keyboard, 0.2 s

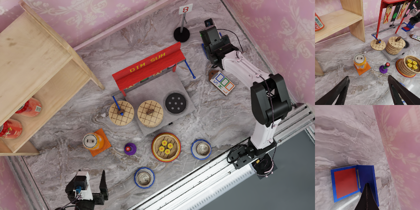R 263 1071 462, 29 76 58, 87 -46 18, 0. L -217 904 -67, 2 51 86, 100 0 -3, 76. Camera 1144, 0 98 18, 100 0 0

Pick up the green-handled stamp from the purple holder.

R> r1
